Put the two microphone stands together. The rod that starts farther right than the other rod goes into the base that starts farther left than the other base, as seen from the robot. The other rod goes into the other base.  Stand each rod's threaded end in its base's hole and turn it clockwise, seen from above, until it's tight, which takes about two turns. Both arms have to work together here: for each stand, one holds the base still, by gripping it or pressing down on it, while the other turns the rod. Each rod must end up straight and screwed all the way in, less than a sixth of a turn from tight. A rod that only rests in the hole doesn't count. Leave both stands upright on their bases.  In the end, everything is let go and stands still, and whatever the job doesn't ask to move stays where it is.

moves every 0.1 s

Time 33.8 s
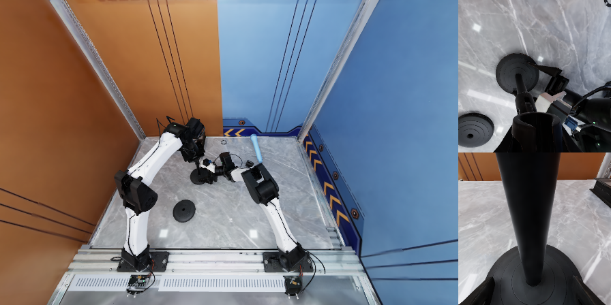C550 R455691371405531501501500600078 L459655372510597523590482540036

R503515498498502496500 L494502494499530502500
R503515498498502496500 L493502493498529502500
R503515498498502496500 L493501493498529502500
R503515498498502496500 L492501493498529502500
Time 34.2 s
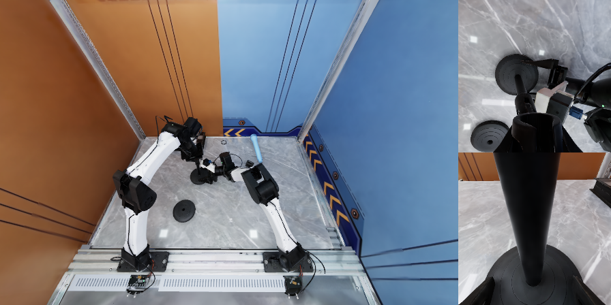C550 R455691371405531501501500600078 L459655371515597519597482515035

R503515498498502496500 L492501493498529503500
R503515498498502496500 L493501495499529502500
R503515498498502496500 L493501495499529502500
R503515498498502496500 L492501496499527502500
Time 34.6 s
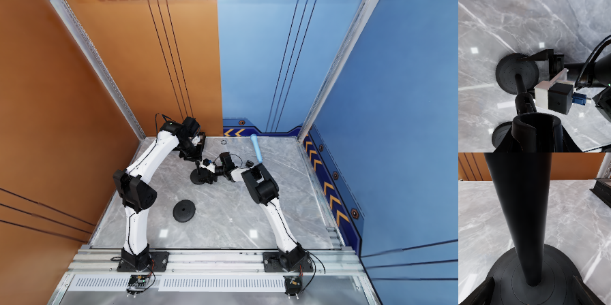C550 R455691371405531501501500600078 L459655370519597513598482489035

R503515498498502496500 L492501497499525502500
R503515498498502496500 L493501499500520502500
R503515498498502496500 L493501500500516502500
R503515498498502496500 L493501501500510501500
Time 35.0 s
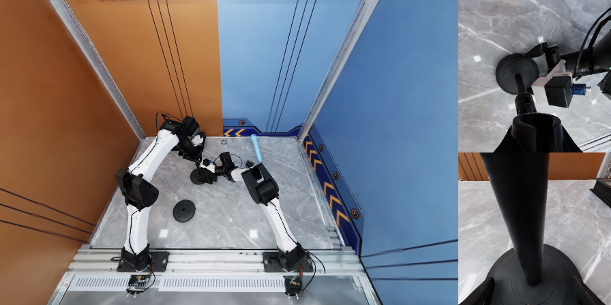C550 R455691371405531501501500600078 L459655369520597509594483472035

R503515498498502496500 L493501501500506501500
R503515498498502496500 L493501501500503501500
R503515498498502496500 L493501501
R503515498498502496500 L493501501
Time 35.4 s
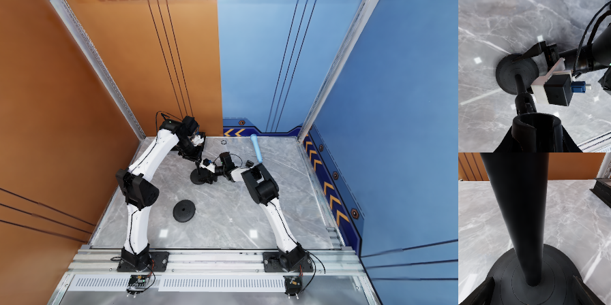C550 R455691371405531501501500600078 L459655369521597509593483468035

R503515498498502496500 L494501501
R503515498498502496500 L495501501
R503515498498502496500 L496500501
R503515498498502496500 L497501501
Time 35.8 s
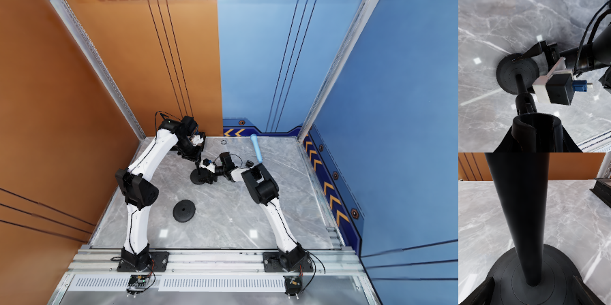C550 R455691371405531501501500600078 L458655369522597508593482467035

R503515498498502496500 L497500501
R503515498498502496500 L498500500
R503515498498502496500
R503515498498502496500
R503515498498502496500
R503515498498502496500 L499500500500500501522
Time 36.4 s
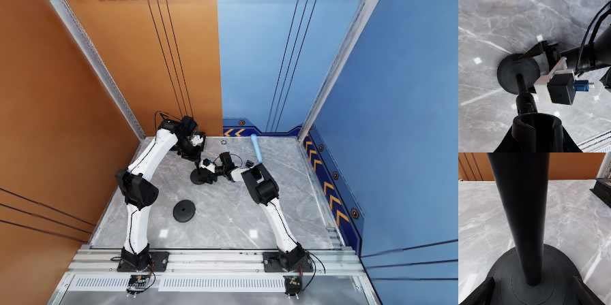C550 R455691371405531501501500600078 L457655370521598508593483468040

R503515498498502496500 L499500500500500501522
R503515498498502496500 L502499501501500499513
R503515498498502496500 L504497501
R503515498498502496500 L504496501
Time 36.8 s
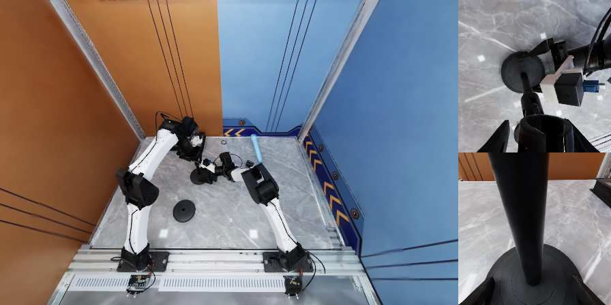C550 R455691371405531501501500600078 L456656370518598508594485468057

R503515498498502496500 L504496501
R503515498498502496500 L503495502504504504510
R503515498498502496500 L503495503506507510510
R503515498498502496500 L501494506509510516506
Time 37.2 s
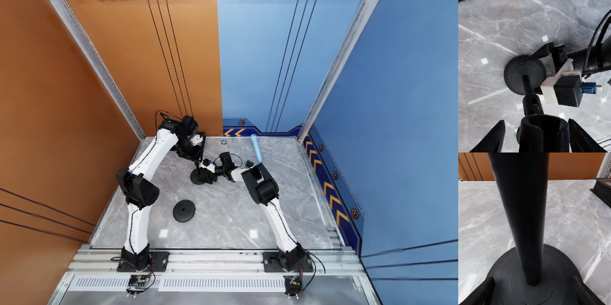C550 R455691371405531501501500600078 L456654371515598512593490465066

R503515498498502496500 L500497506509512520500
R503515498498502496500 L497502505507513523500
R503515498498502496500 L493503505507512524500
R503515498498502496500 L492503503505508519500
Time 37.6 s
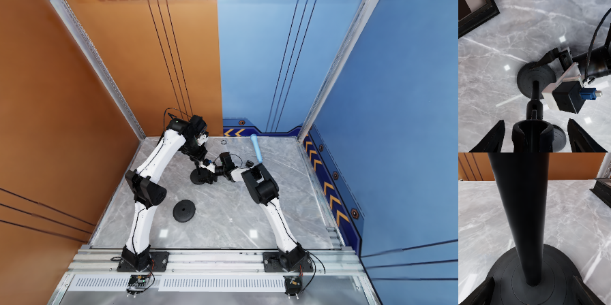C550 R455691371405531501501500600078 L458653373500598520588509454066

R503515498498502496500 L492503500502505513500
R503515498498502496500 L493502501501503508500
R503515498498502496500 L496502500500502505500
R503515498498502496500 L498503500500501504500
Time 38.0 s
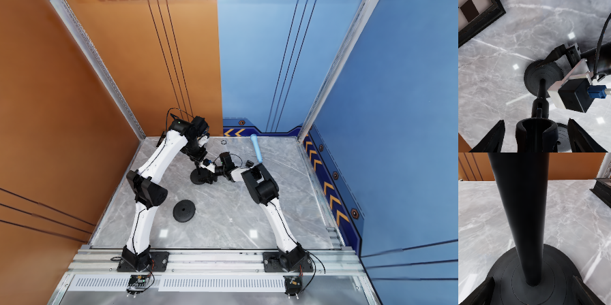C550 R455691371405531501501500600078 L457653373494597522586516452066

R503515498498502496500 L499503500500501503500
R503515498498502496500 L499503500
R503515498498502496500 L500503500
R503515498498502496500 L501502499
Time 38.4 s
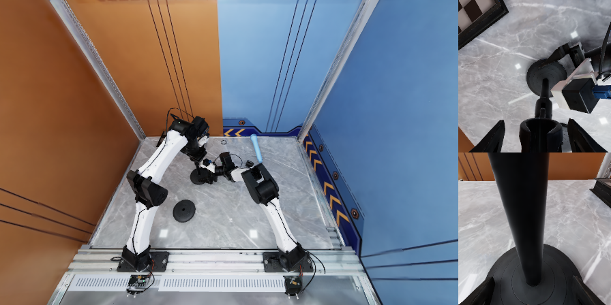C550 R455691371405531501501500600078 L456653373492597523586518452066

R503515498498502496500 L501502499
R503515498498502496500 L501502499
R503515498498502496500
R503515498498502496500
R503515498498502496500
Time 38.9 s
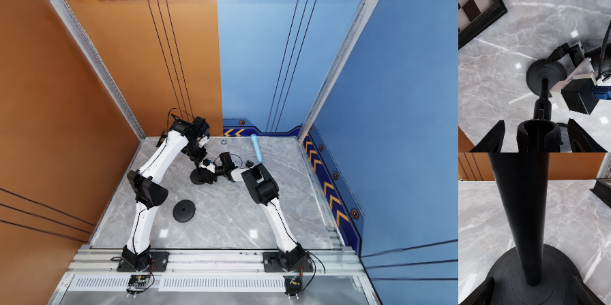C550 R455691371405531501501500600078 L456654373492597522586518451066

R503515498498502496500
R503515498498502496500
R503515498498502496500
R503515498498502496500
R503515498498502496500
R503515498498502496500 L498498502500500500495
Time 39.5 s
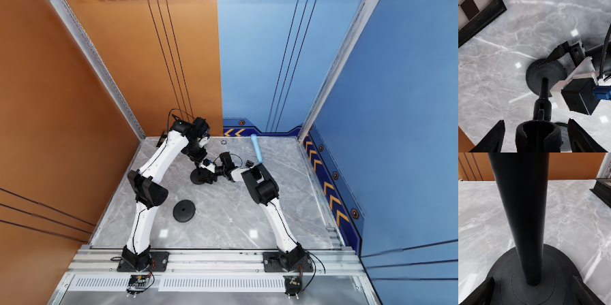C550 R455691371405531501501500600078 L456654373492597522585518451066

R503515497498502496500 L495498504500500500495
R503515498498502496500 L495498504
R503515497498502496500 L496499502500500500471
R503515498498502496500 L496500502500500500471
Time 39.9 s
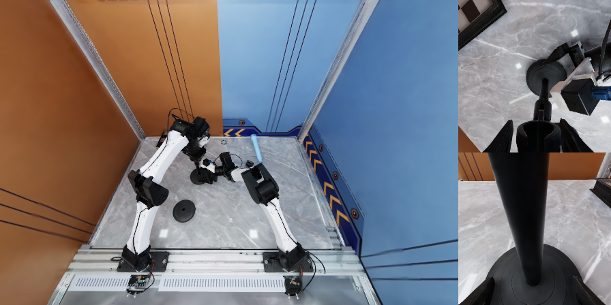C550 R455691371405531501501500600078 L456654373492597522585518451049

R503515498498502496500 L496500501500500500485
R503515498498502496500 L496500501
R503515498498502496500 L496500501
R503515498498502496500 L496500501
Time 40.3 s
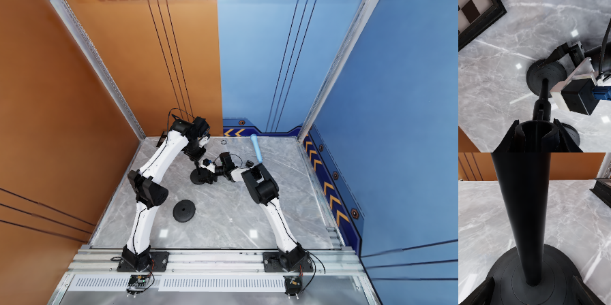C550 R455691371405531501501500600078 L456654374492597522585518450036

R503515498498502496500 L497501501
R503515498498502496500 L497502501501499500500
R503515498498502496500 L497503499
R503515498498502496500 L497505497500499500500
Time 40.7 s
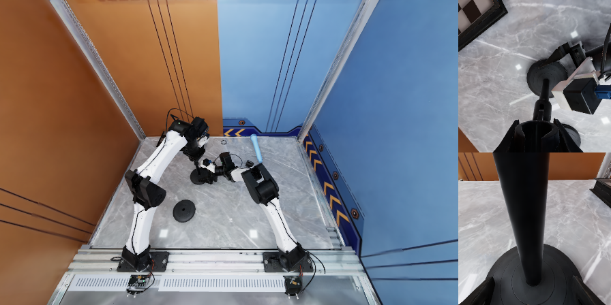C550 R455691371405531501501500600078 L455654373493597523585518451036

R503515498498502496500 L498505498
R503515498498502496500 L499504499
R503515498498502496500 L500504500
R503515498498502496500 L501504499
R503515498498502496500 L501504499
R503515498498502496500 L501504499
R503515498498502496500 L501504499
R503515498498502496500 L500504499
R503515498498502496500 L501504499
R503515498498502496500 L501504499
R503515498498502496500 L500504499
R503515498498502496500 L500504499
R503515498498502496500 L500504499
R503515498498502496500 L501503502499506501500
R503515498498502496500 L501503504499511501500
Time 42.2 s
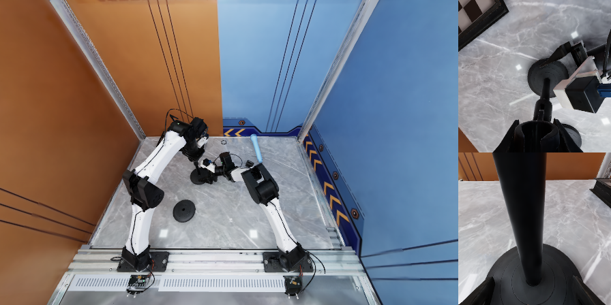C550 R455691371405531501501500600078 L455654373493597524584518450036

R503515498498502496500 L502503504499517501500
R503515498498502496500 L503503504499522500500
R503515498498502496500 L504502504500526500500
R503515498498502496500 L505501502500528499500
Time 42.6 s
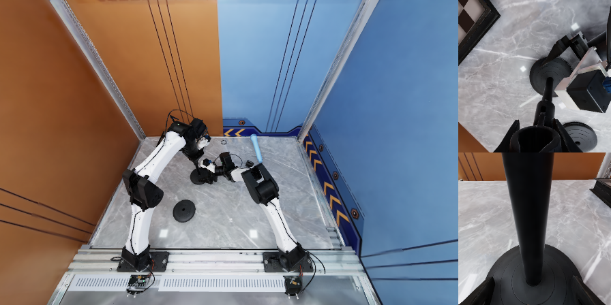C550 R455691371405531501501500600078 L454656374494597523574520435036

R503515498498502496500 L507495501501530497500
R503515498498502496500 L505494501501531498500
R503515498498502496500 L505493501501531498500
R503515498498502496500 L504493500501531498500
